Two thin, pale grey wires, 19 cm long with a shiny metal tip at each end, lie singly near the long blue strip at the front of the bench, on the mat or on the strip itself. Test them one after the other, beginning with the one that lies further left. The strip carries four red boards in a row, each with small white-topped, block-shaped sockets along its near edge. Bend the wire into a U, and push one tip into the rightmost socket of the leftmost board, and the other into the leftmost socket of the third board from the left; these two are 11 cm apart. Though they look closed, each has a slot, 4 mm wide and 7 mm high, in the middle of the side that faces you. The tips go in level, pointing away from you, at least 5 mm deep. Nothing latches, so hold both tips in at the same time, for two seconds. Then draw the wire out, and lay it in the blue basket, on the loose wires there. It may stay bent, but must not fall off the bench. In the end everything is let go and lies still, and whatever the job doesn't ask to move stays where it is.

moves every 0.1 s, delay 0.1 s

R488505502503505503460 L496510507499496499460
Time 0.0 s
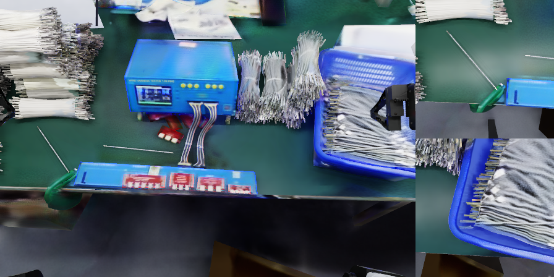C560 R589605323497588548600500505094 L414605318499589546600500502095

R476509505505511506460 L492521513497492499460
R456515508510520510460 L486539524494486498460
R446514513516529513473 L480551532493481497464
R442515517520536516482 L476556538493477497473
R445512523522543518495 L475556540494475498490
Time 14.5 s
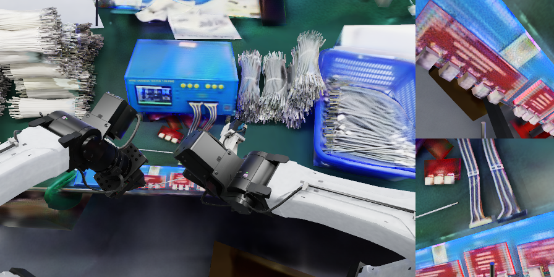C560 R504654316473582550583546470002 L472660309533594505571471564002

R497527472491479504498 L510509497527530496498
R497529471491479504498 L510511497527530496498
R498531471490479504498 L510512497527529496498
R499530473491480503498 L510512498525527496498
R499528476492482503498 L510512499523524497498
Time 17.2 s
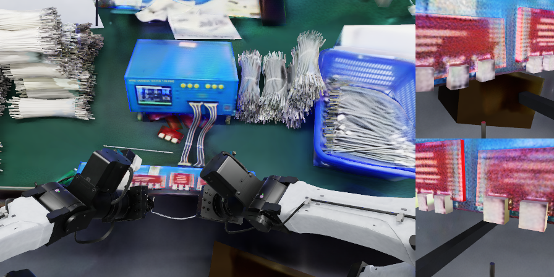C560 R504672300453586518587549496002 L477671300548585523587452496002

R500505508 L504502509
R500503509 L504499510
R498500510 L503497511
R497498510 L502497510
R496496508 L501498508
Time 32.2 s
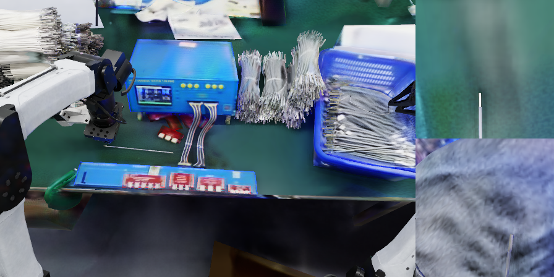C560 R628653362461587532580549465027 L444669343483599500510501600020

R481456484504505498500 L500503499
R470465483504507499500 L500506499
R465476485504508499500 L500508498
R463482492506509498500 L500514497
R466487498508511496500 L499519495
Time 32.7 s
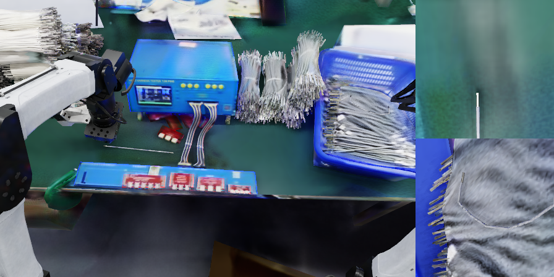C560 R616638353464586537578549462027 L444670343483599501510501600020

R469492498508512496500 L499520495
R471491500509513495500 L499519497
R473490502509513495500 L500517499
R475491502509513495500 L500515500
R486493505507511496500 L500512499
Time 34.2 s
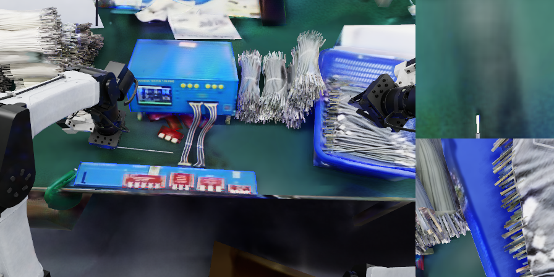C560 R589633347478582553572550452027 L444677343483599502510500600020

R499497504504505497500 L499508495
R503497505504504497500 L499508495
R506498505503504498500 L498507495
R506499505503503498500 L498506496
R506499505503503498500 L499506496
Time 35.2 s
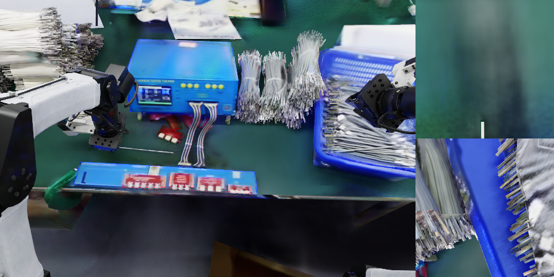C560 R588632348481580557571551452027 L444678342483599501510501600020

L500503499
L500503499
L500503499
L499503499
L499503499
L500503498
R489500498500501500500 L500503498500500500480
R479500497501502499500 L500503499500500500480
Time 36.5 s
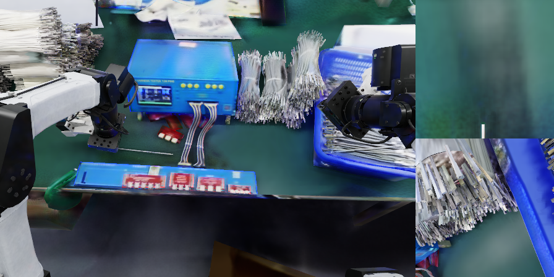C560 R568633343483579559572551453027 L444676341484599498509503600002

R458498501507517498500 L538444482487485475498
R459498500507518498500 L543454471482482471498
R459498500507518497500 L545458468480481469498
R459500502507518497500 L542464470481481471498
R457500504507518497500 L539467474482482473498
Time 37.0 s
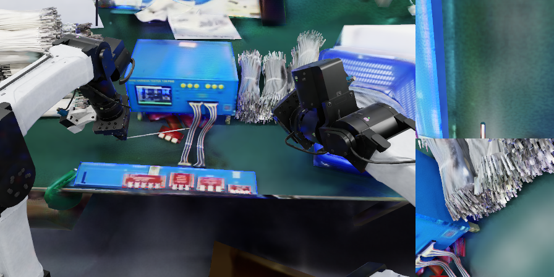C560 R546633339491575566569552449027 L457661338513598486495515599002

R456495505508518497500 L532470481486485478498
R456492504509518497500 L526472487490488482498
R457494502508518497500 L517475492494492487498
R459497499507518496500 L511478496496494491498
R459500498507517495500 L506480497498496494498
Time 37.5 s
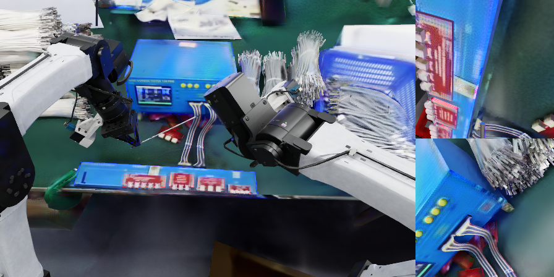C560 R520632338501569572562556445027 L467657332535590475487531594002

R459501496506517494500 L504481498499496495498
R460502496506516493500 L503482499499497496498
R460502495506515492500 L503482499500497496498
R473506498505513491500 L502484499500498497498
R485510502504512491500 L502488498
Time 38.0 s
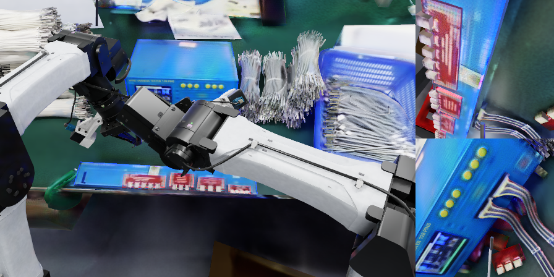C560 R496631336511564576553561442027 L468655332538589475485533593002

R503512506502509490500 L501490499
R511511508502506491500 L501493500
R513508506501504492500 L500495501
R511507505501503492500 L500498501
R509507504501502492500
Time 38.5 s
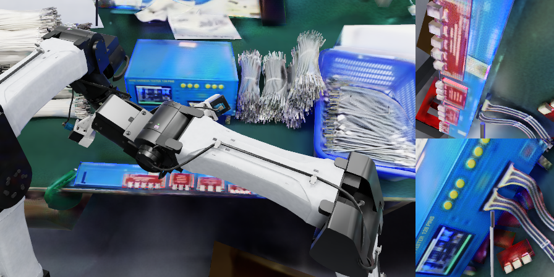C560 R495633337516562576551561439027 L468652332539588475485533593002

R508507502501502492500
R508507502500502492500
R508507502500502492500
R507507502500501493500
R505506502500501495500
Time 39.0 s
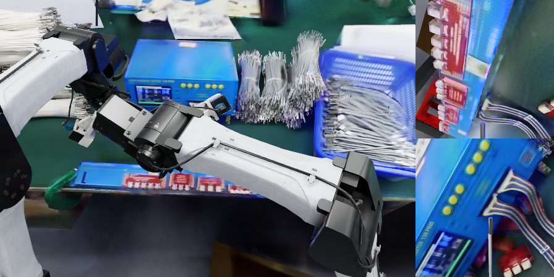C560 R496634338519561577553560439027 L468652332539588475485533593002

R503502501
hold
hold
hold
hold
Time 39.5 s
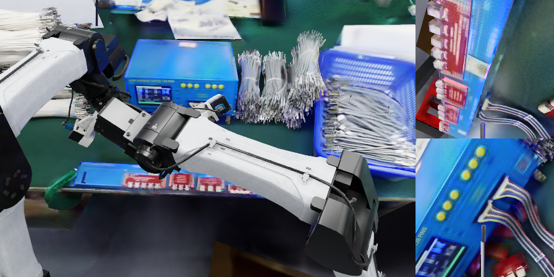C560 R497634338521560577554559439027 L468652332539588475485533593002

hold
R502500503
R505499505
R506501508499501501500
R507503508
R504503507
R502505506
R500503504
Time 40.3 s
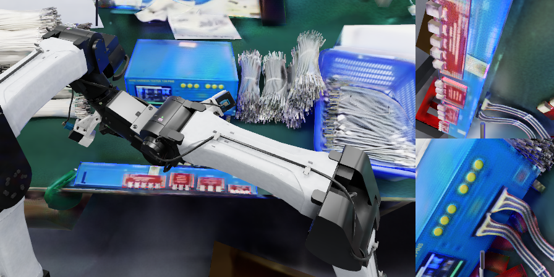C560 R500635341524560576553558438027 L468652332540588475485533593002

R499504504
R499503505499498502500
R499504504499498502500
R499503502499498502500
R497502500499498502500
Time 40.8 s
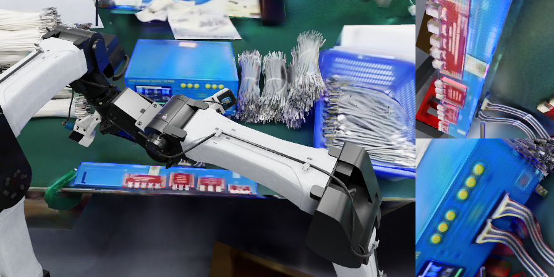C560 R501636344524560576553558438027 L468652332540588475485533593002

R497500498499498503500
R497499498499498503500
R497500498499498503500
R497498498499498503500
R497496498499499503500
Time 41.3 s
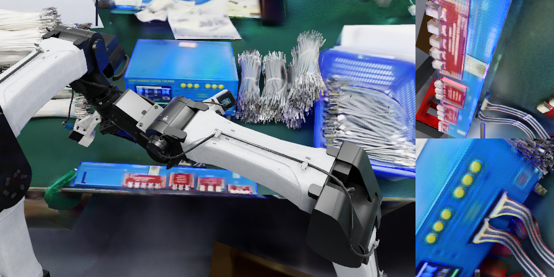C560 R501638344524560576554557438027 L468652332539589475485533593002

R498494499
R500493499
R500492499
R500493500
R500495500
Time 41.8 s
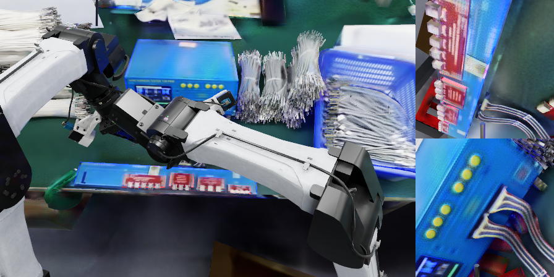C560 R500638343522561576553558438027 L468652332539589475485533593002

R500497500
hold
hold
hold
hold
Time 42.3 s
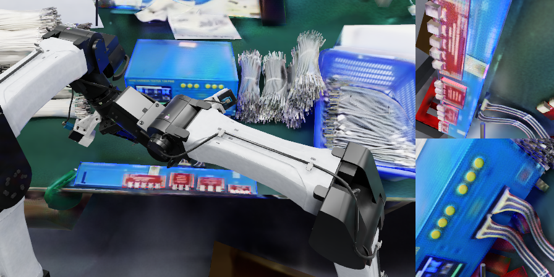C560 R500637343522561576553558438027 L468652332539589475485533593002

hold
R500501500501500500472
R500501500501500500472
R500501500501500500490
hold
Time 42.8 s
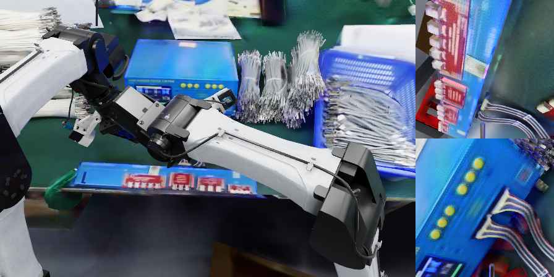C560 R500637343522561576553558438002 L468652332539589475485533593002

hold
hold
R502505496499497500498 L501502496503505499498
R502508492497494500498 L502504493506509498498
R502512485495488501498 L503506488512517498498
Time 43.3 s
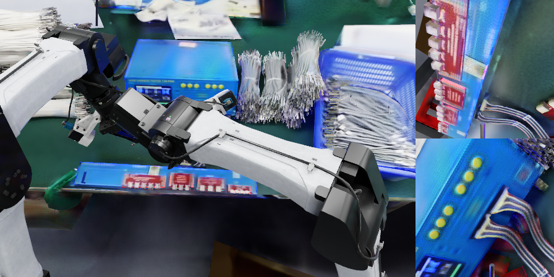C560 R501639342520562576553558438002 L468653333539589477487531594002

R500513481493483501498 L502506482516523498498
R499513478492480502498 L503504481520527498498
R495512478492479503498 L502504483522529498498
R493514478492478503498 L501506485523530498498
R492516478491477502498 L501507486523530498498
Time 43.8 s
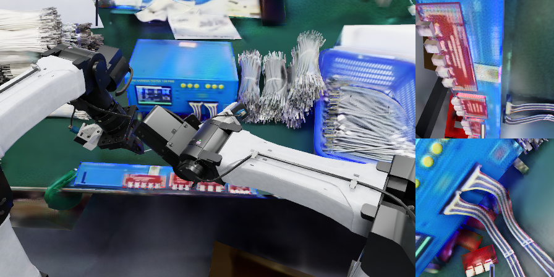C560 R504644333504569572564554445002 L470654325538591483518511598002

R492517477491476502498 L502507486523530498498
R492516476491476502498 L502507487524530498498
R491516475491476502498 L504506487524531498498
R491516475490476503498 L504506487525531498498
R491518475490476503498 L505507488525531497498
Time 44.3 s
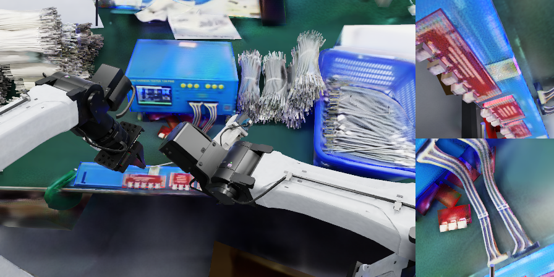C560 R505649324487576563575550456002 L471657318537593492548489587002

R491519475490476503498 L506507488525531497498
R492521475490476503498 L507508489525531497498
R492521475490476504498 L508509489525531497498
R492523474490476504498 L508511488525531496498
R492523473491476504498 L508513488525531496498
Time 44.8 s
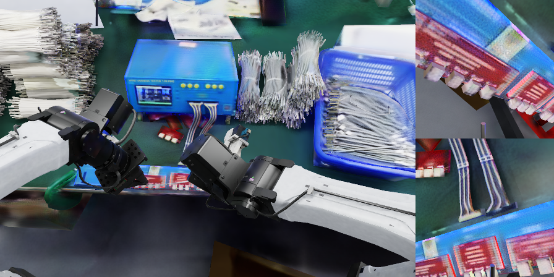C560 R506658314470583546584546471002 L474660309540592502576465554002

R492525473491475504498 L508515488526530496498
R493527473491475504498 L509516489526531496498
R494527476491477504498 L509516490525528496498
R494526477492479504498 L508515493523525496498
R494521482494483503498 L507511496519520497498
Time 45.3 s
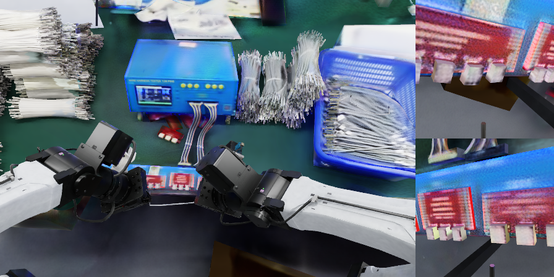C560 R506667304457586527587547487002 L476668301546588508587453515002

R495518485495487503498 L506508499516516497498
R496513491496491502498 L505503503512510497498
R496510494497494501498 L504501504509506498498
R496508496498495500498 L504499504507504498498
R496508497498496500498 L503499503506503498498
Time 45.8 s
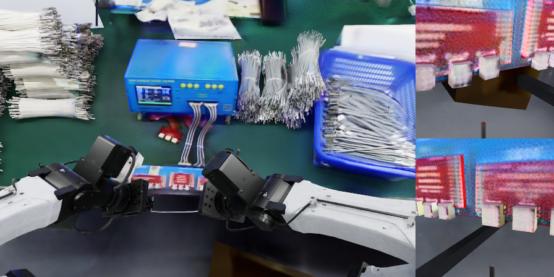C560 R506670301454586521587549493002 L476670300548587511588452501002

R496508497498496500498 L503499502505502498498
R496508497497497500498 L503499502505502498498
R497507497498497500498 L503499502504501499498
R497504499 L503498502503501499498
R497500500 L502499502
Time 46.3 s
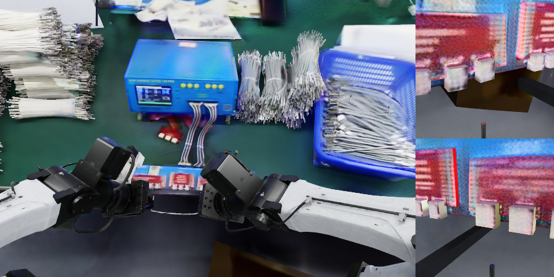C560 R505672300454587519588547495002 L477670300549586514587451497002

R498499501
hold
hold
L499501498
L499501498
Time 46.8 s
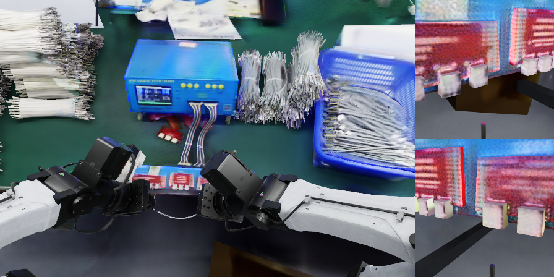C560 R505672300453586518587549496002 L477670301549586515587451496002

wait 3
R500503501 L500503501
R499504502 L501506502
R499504503 L501506502
R499503505 L502507504
R498501507 L502508506
R497500507 L501507507
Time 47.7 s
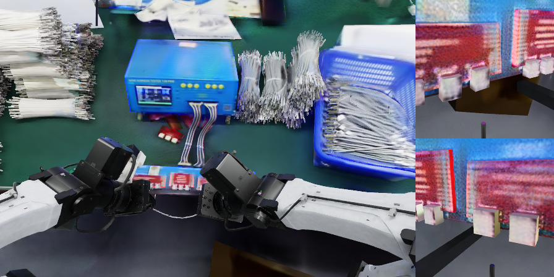C560 R505674301454587518588548495002 L478671301549586515587451496002

R497498507 L501505508
R496496508 L502502509
R495495507 L502500508
R494494506 L502499508
R494494504 L502497508
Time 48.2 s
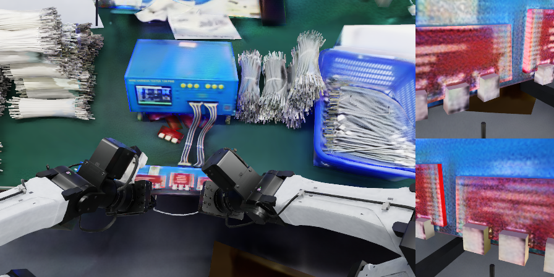C560 R506675303455587517588547494002 L478673302548587513588452496002

R495494504 L503497508
R495494504 L502497508
R495494504 L503497508
R495495503 L503497507
R497497502 L503497504
R499499501 L502498502
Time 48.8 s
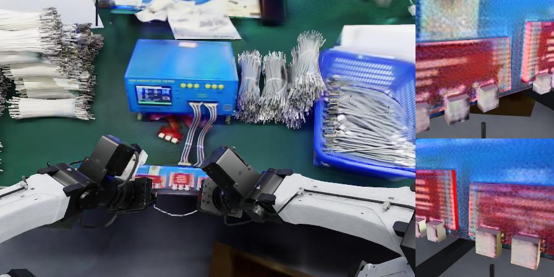C560 R504674304453587518588548495002 L478672303549586514587451496002

hold
hold
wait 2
R500499501 L499500502
R500499503 L498501504
R500499505 L499501505
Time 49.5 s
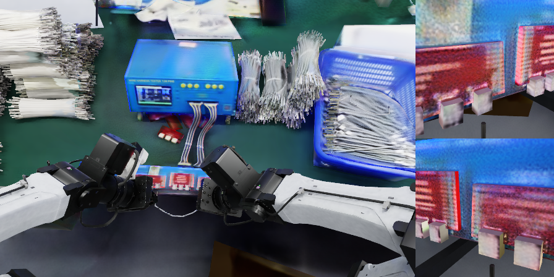C560 R504673304453586518587548496002 L478672304549586514587451496002

R501500505 L499501505
R501501504 L500500504
R501501503 L501500504
R501501503 L501500504
R500500503 L501499504
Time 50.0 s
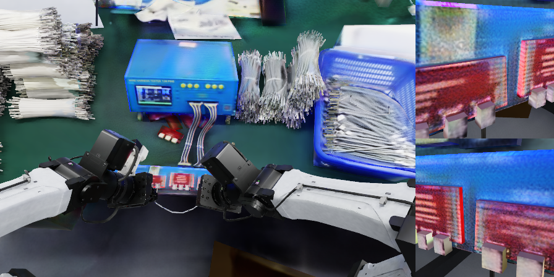C560 R504673306453586519587548495002 L478672306549586514587451496002

R500500503 L500499505
R501500504 L500500505
R501500503 L499501503
hold
hold
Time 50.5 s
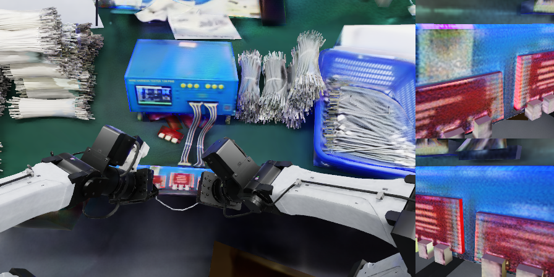C560 R504673308453586518587548495002 L478672308550586514587450496002

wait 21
R498501499 L502501500
R497502498 L503502499
R496502496 L504503496
R496502494 L504503494
R496502492 L503503491
R496502490 L502503488
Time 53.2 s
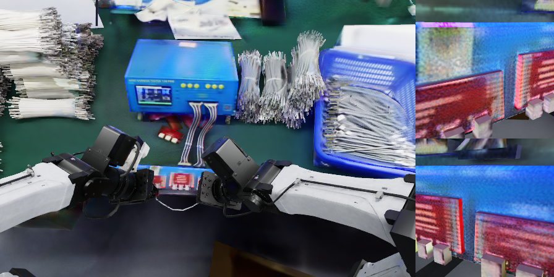C560 R504674308453587518588548495002 L478672308549586514587451496002

R496502488 L501503487
R497502486 L500502485
R498502483 L500502486
R498501481 L499500487
R498501481498498502498 L500500490
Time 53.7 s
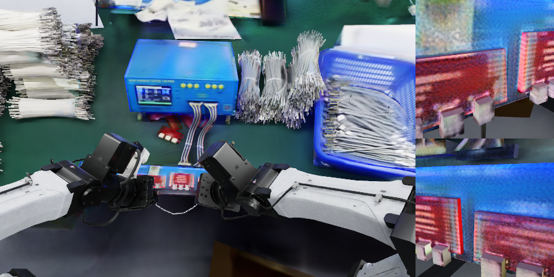C560 R504674307455587521588547494002 L478673304549586514587451496002

R498501483498498502498 L500500493
R499498489498499503498 L500501495
R500498492 L500501495
R501498493 L500501495
R502498494 L500501495
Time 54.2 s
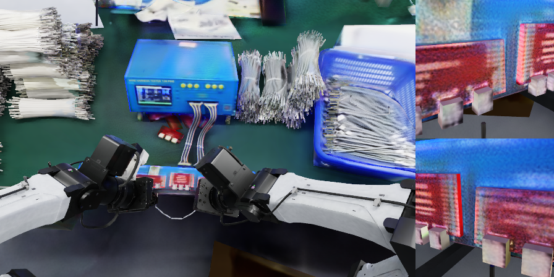C560 R503675304454587519588547495002 L478673303549586514587451496002

R501498495 L500501496
R500499496 L501501498
R500500498
hold
hold
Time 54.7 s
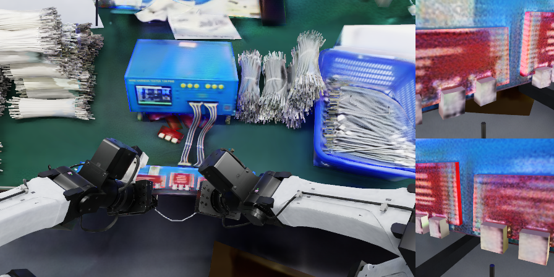C560 R504674303453586518587549494002 L478673302549586514587451497002

hold
hold
hold
hold
L499500500500500500527
L499500500500500500527
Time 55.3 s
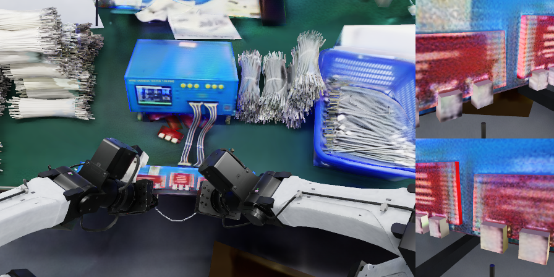C560 R504674303453586518587549494002 L479673302549586514587451496009

L499500500500500500519
L500500500
hold
hold
L495492499
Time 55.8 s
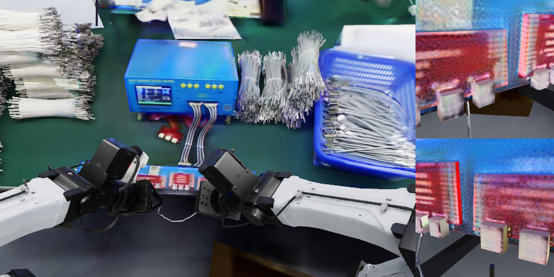C560 R504674303453586518587549494002 L478673302549586514587451497028

L491484498
L478467496501499503500
L466455496502499506500
R506485501 L457447498504498511500
R511470502 L451447497504497516500
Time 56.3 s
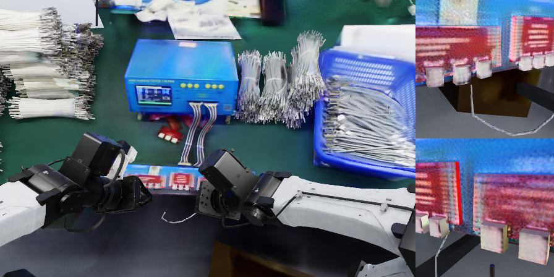C560 R504674302453586518587549494002 L471659303548585521588452497028

R520445504 L446454494503496521500
R526427508 L442458492502495523500
R535420510500500498498 L445464492502495523500
R543425506498499496498 L449466492502496521500
R560446506496500494498 L460475493501498517500
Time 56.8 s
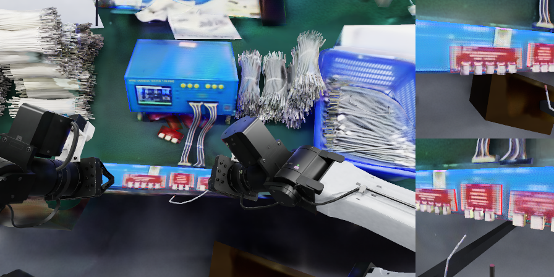C560 R510647308448582524584554495002 L455642304530590532595469500028

R571462508495501493498 L468481494500498514500
R581481512495502494498 L480490495499500510500
R581489514496502496498 L488494496499500507500
R579494516498501499498 L492496498499500504500
R575493519500499500498 L494495500
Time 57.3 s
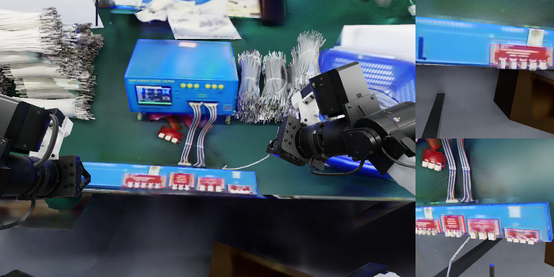C560 R541633319455584530584551483002 L447637302518593533598481502028

R572490522501498502498 L496494501
R569491525502498502498 L497494502
R569494526501498503498 L498495502
R568495526502498503498 L498498501
R569493528503498504498
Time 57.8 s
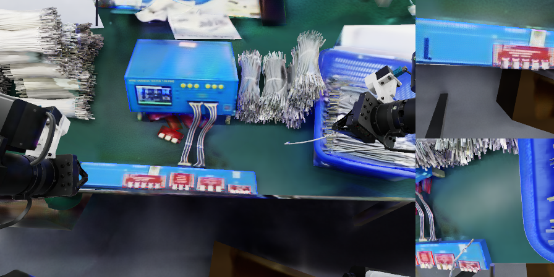C560 R579630333459583538581552473002 L446635302516593533598482502028

R569493529503499504498
R570493529503500504498
R569494529502501505498
R569499528501502505498
R569504528500502506498
